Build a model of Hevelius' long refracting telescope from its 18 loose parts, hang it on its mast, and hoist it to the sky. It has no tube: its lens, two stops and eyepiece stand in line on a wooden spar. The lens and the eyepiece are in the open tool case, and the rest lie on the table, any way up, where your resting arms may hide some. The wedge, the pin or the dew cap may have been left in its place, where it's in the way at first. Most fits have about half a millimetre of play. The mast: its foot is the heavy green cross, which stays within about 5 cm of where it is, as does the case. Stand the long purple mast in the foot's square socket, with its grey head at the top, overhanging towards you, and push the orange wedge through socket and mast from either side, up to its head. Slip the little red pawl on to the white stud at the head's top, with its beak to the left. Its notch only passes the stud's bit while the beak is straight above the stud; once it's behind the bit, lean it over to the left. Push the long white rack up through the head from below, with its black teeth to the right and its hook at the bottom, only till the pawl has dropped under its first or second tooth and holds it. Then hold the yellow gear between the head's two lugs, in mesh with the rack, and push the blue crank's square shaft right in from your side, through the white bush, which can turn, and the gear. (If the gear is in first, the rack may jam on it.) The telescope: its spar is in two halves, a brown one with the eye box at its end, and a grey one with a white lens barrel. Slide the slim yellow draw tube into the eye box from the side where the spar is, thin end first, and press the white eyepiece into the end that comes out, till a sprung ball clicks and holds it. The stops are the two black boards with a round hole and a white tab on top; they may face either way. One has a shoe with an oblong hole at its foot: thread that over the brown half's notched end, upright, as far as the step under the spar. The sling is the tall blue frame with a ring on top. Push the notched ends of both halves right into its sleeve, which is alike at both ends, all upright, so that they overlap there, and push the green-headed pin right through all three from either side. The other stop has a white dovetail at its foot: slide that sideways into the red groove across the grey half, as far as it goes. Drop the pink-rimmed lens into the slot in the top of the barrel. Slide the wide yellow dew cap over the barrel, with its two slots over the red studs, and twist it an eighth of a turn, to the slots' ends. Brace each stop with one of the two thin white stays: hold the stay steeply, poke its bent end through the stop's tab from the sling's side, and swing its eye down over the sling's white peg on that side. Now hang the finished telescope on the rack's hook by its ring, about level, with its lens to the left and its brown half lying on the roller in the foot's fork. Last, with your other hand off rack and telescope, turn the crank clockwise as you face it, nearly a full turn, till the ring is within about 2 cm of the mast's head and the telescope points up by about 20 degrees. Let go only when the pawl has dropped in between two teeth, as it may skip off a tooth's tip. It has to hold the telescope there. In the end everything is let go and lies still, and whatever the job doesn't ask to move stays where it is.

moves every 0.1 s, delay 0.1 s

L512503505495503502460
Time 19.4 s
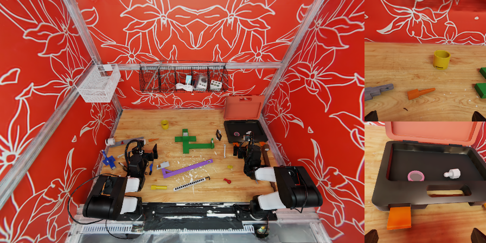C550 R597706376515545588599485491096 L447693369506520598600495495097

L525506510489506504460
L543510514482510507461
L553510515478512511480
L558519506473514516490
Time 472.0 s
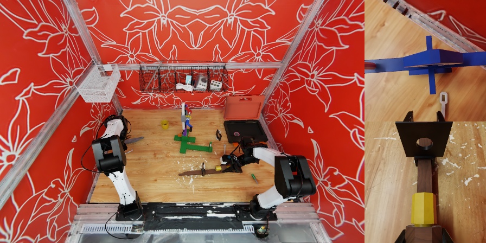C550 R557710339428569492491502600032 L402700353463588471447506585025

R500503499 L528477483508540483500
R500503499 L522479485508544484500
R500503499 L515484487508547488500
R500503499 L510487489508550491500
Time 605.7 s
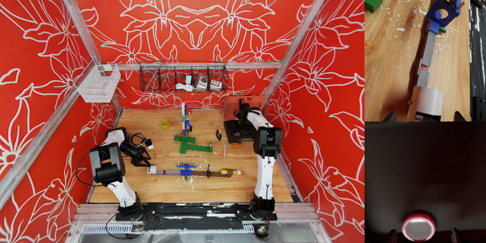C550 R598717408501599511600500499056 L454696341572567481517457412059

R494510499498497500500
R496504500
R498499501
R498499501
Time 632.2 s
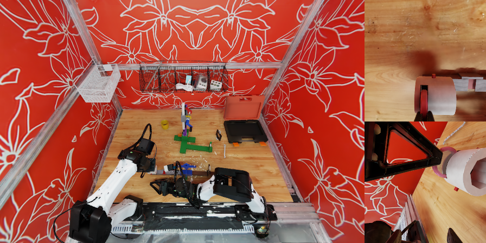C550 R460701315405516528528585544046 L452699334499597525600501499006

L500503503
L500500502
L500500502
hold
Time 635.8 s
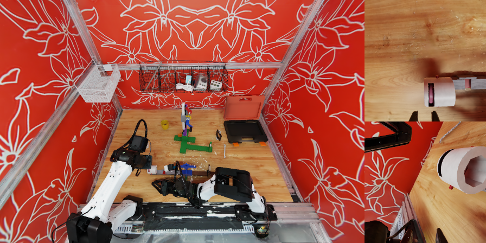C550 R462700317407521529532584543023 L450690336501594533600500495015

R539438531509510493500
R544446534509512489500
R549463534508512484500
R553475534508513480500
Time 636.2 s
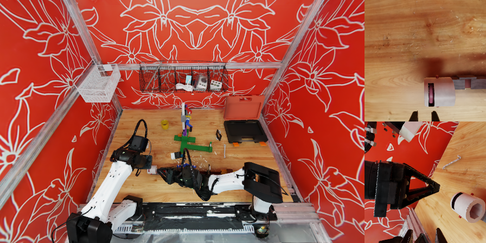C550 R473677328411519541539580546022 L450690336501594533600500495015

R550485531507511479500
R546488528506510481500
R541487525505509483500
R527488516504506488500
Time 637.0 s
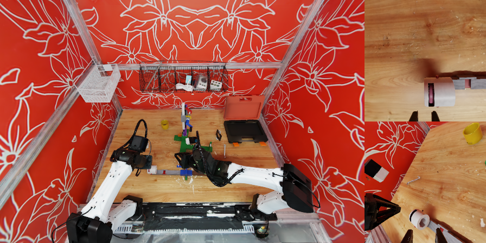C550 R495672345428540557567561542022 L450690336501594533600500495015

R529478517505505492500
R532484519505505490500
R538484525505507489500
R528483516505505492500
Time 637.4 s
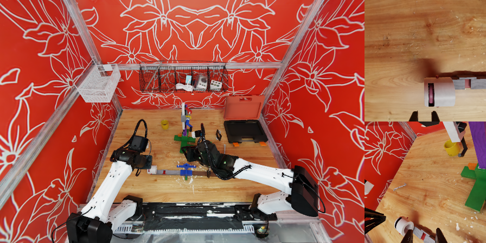C550 R504669353437545563576553538022 L450690336501594533600500495015

R528483515504504492500
R531485517504504491500
R539486524504506490500
R540487525504506489500
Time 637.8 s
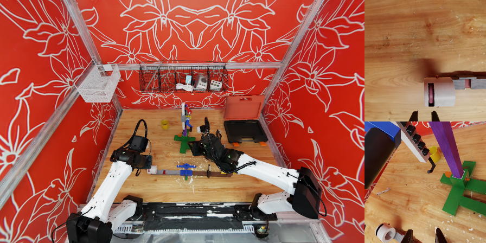C550 R514669360446551567583544534022 L450690336501594533600500495015

R538489522503505489500
R537492521503504489500
R525492513503502492500
R524496513502501492500
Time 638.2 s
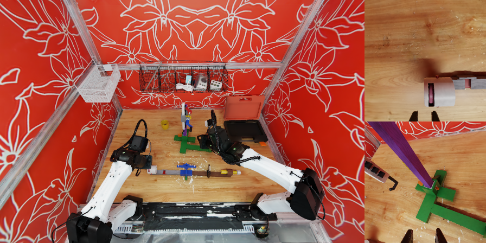C550 R526670369457556571590534527022 L450690336501594533600500495015

R525498516501501492500
R532501523501503490500
R523500517501502493500
R520505514500501492500
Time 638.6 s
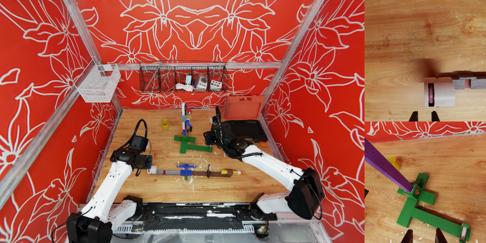C550 R535672375466559573594527523022 L450690336501594533600500495015

R522507516500501492500
R529510522500503490500
R521505516500502493500
R519505516500501493500
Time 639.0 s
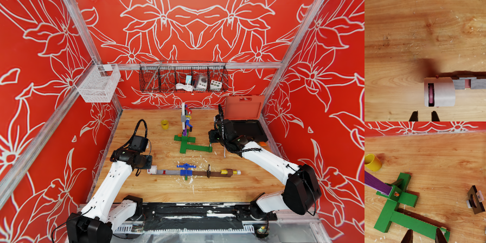C550 R543678381474564572597519518022 L450690336501594533600500495015

R520506517501501493500
R526511523500502492500
R518507517501501494500
R516508517501500495500
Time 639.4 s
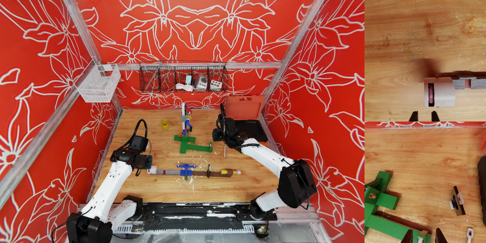C550 R551684386482569570598511514022 L450690336501594533600500495015

R516508519502500495500
R521513524502501495500
R514508519503501496500
R509506517503500497500
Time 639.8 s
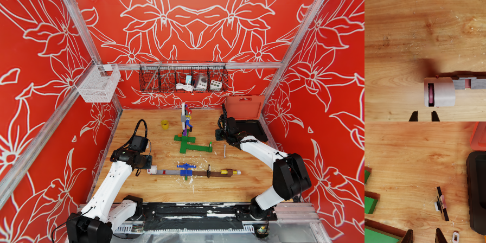C550 R558692391488573567599506511022 L450690336501594533600500495015

R506504515504499498500
R507506516504500498500
R508507515503500498500
R504503511503500498500
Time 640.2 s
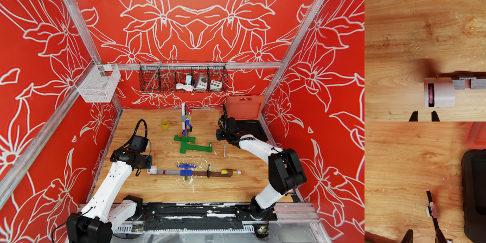C550 R560696394490573567599503511022 L450690336501594533600500495015

R503501510503500499500
R502500509504500499500
R503500509504500499500
R503501509503500499500
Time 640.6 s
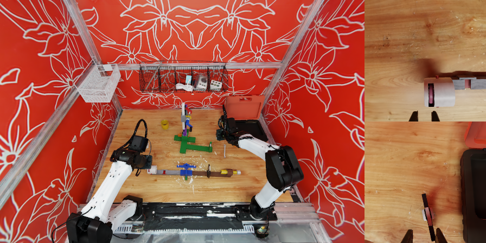C550 R561698396491573567599502511022 L450690336501594533600500495015

R503502508
R503503508
R502500507
R501497506503500500500
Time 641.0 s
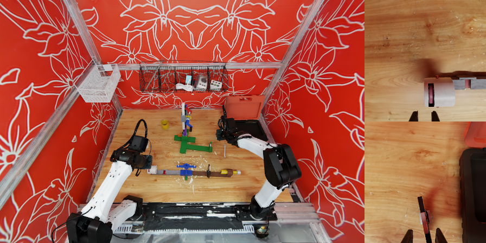C550 R562701397492574567599501511022 L450690336501594533600500495015

R500495505503500500500
R499495504503500500500
R499495504503500500500
R499495504503500500500
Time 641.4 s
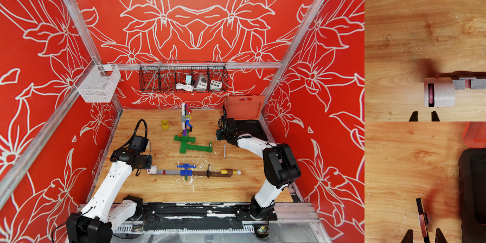C550 R562700397492573568599501511022 L450690336501594533600500495015

R500496503
R500497502
hold
hold
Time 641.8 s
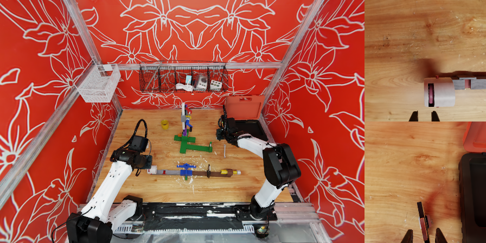C550 R562700398491572569599502511022 L450690336501594533600500495015

hold
hold
R500503503500495500500
R499506506500489500500
R497509510500484500500
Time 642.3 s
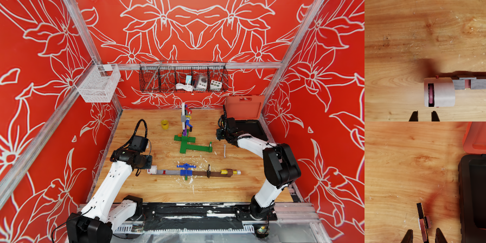C550 R562700399490571569599501514022 L450690336501594533600500495015

R495512512499480500500
R491511512499483501500
R488507513501488502500
R488502513502492502500
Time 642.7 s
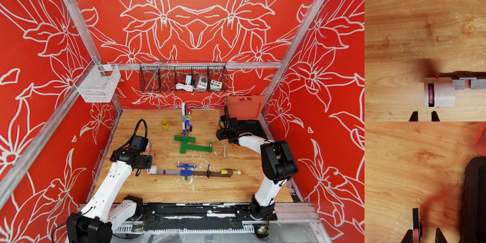C550 R563705402483574565596499526022 L450690336501594533600500495015

R490500511502495502500
R490500510502496502500
R490500509501497503500
R490501509501497503500
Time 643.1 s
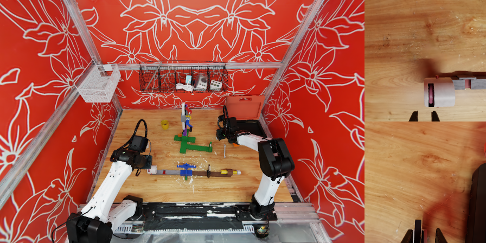C550 R562707404481573566596499529022 L450690336501594533600500495015

R489502509501497503500
R490500507501497502500
R491498505501497502500
R493496504501498502500
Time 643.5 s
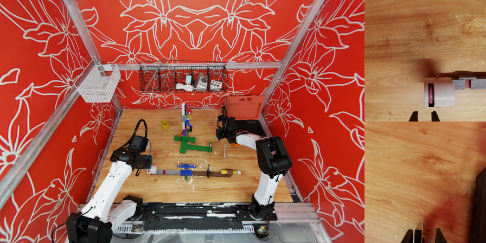C550 R561709405481573565596499529022 L450690336501594533600500495015

R493495504501498502500
R494496503501498502500
R494496503501498502500
R494498502
R496499501
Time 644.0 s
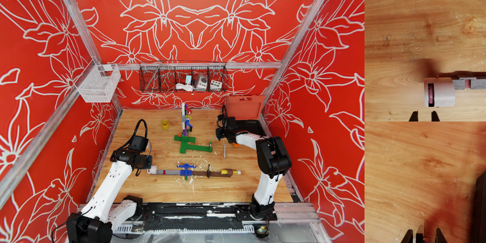C550 R560708406479572566595500530022 L450690336501594533600500495015

R497500500
R498500500
hold
hold
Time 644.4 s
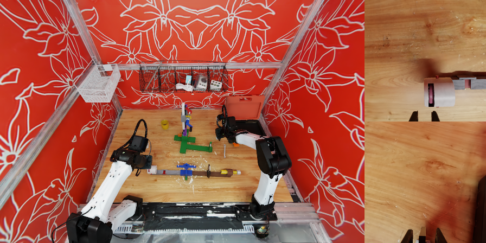C550 R560707407478572566595501531022 L450690336501594533600500495015

R499501499500500500478
R500501499500500500478
R500501499500500500494
hold
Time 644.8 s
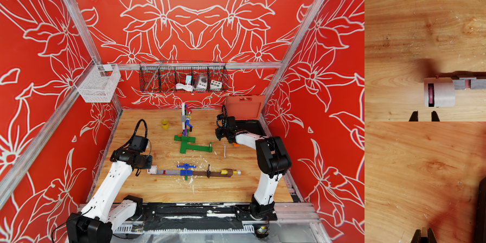C550 R559707407478571566595501531006 L450690336501594533600500495015

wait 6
R501501499
R501501499
R501502499
R500502499
R501502499
R501501499
R499488495
R497475491498501500496
R492461475497501501496
R487447462496502501496
R482439453497504502496
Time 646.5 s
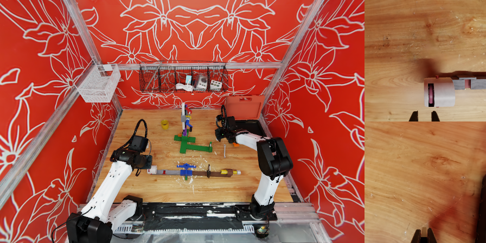C550 R557702401477574563595502533006 L450690336501594533600500495015

R481444446495506502496
R485461447492508501496
R489474451490509500496
R493479456491509499496
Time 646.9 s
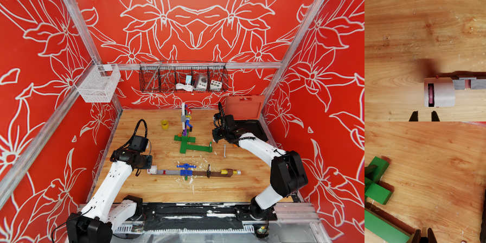C550 R547687386475575561594506532006 L450690336501594533600500495015

R499481471494509499496
R498474473496509499496
R495470472497509500496
R490467465497508500496
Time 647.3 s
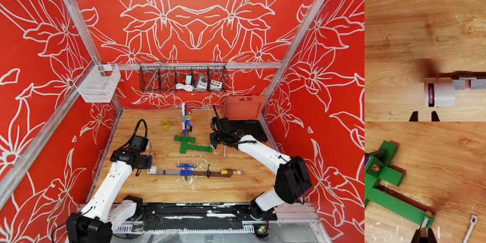C550 R543685376479580556596506528006 L450690336501594533600500495015

R494470472499507500496
R495472472498509500496
R495474470498510499496
R491473465497510498496
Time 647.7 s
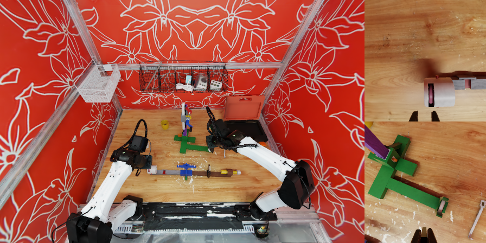C550 R537680367480582553597507525006 L450690336501594533600500495015

R495475472499508499496
R497475474499510499496
R496478472499511498496
R491475468499511497496
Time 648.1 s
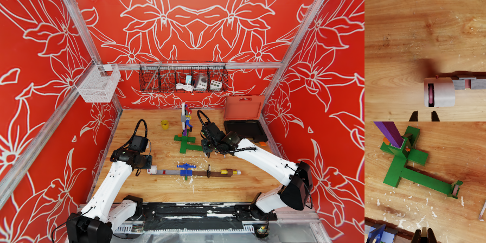C550 R531675357482584551597508522006 L450690336501594533600500495015

R494481475499509498496
R496488477498511496496
R495492475498512494496
R488490471499512494495
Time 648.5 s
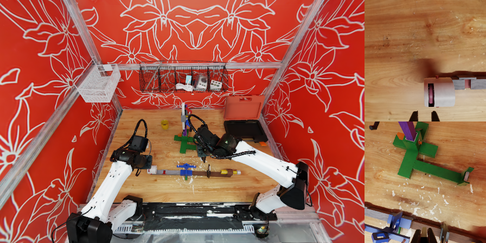C550 R524671348484585550598508518006 L450690336501594533600500495015

R493490477500509495495
R495492480501511495495
R493493481501512494495
R485494478502512494495
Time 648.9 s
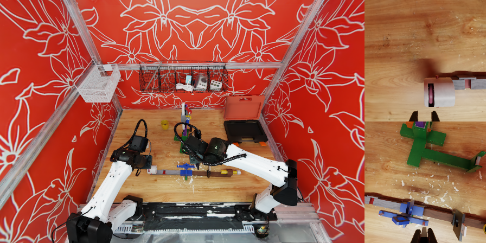C550 R515670339488586549599506514006 L450690336501594533600500495015

R491495481502509495495
R493499485504510494495
R491500486505510494495
R482502486506511494495
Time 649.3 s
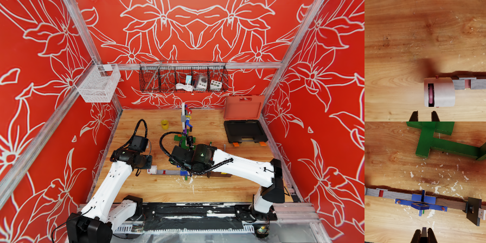C550 R506672332492587549599504509006 L450690336501594533600500495015

R489501488506508495495
R491505492507508495495
R490506496508509495495
R480509497509509496495
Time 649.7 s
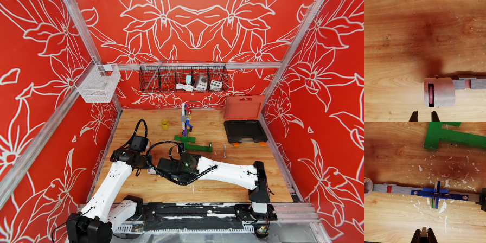C550 R497676326496586551600502505006 L450690336501594533600500495015

R487507499508507495495
R489511500509506495495
R489512504510506496495
R482514505512505497495
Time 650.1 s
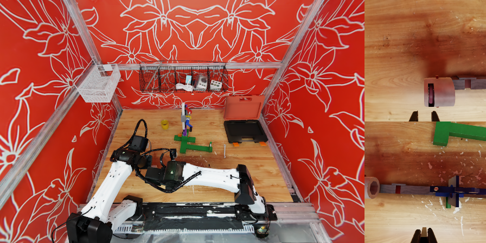C550 R488683324499584554600500501006 L450690336501594533600500495015

R488511505510504497495
R488514507510503497495
R486514512511503499495
R480518515512503500495
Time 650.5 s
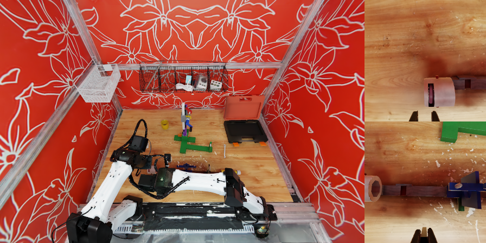C550 R482691323501581558600498500006 L450690336501594533600500495015

R486513512510503500495
R490512514509503499495
R494506517509503500495
R493504519509502501495
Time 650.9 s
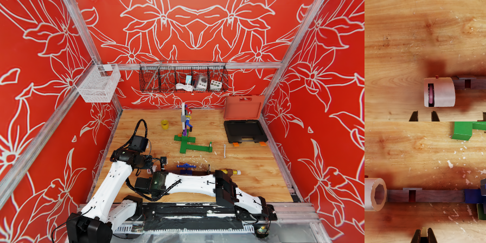C550 R476700325501579562600499499006 L450690336501594533600500495015

R495506519509502500495
R499504517508502498495
R503504518507502497495
R505503519507502496495
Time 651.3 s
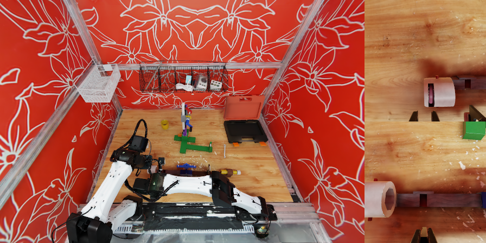C550 R473703327499577564600503499006 L450690336501594533600500495015

R505501519507502496495
R507502519506502495495
R507504518506502495495
R507503518506501495495
